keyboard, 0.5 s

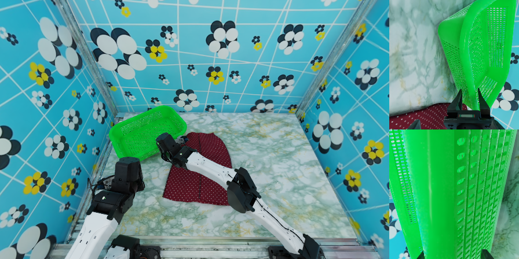R -175 718 505, -49 54 69, 30 84 -45, 44. L -241 623 315, -18 66 73, -16 -75 64, 61. Camera 797, -1 76 64, 100 1 0

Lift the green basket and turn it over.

R> d1 f1 s1 z34 L> s1 x1
